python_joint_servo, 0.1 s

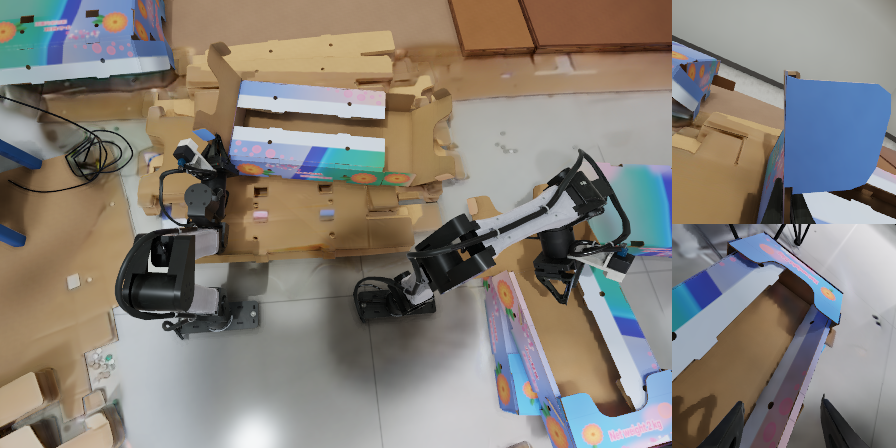R joints -70 89 87 -89 56 64, -41 -524 274, -77 -28 -57, -54 76 37, 53. L joints -7 84 19 74 -2 -24, 388 192 232, 98 -7 16, -13 -90 41, 3. Camera -151 -29 1017, 36 -6 -93, -8 -100 3
right.servo_j([-1.225, 1.555, 1.524, -1.548, 0.973, 1.115])
right.gripper.move(0.053)
left.servo_j([-0.115, 1.470, 0.326, 1.299, -0.036, -0.423])
left.gripper.move(0.003)

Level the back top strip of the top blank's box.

right.servo_j([-1.113, 1.522, 1.458, -1.554, 0.937, 1.322])
right.gripper.move(0.047)
left.gripper.move(0.000)
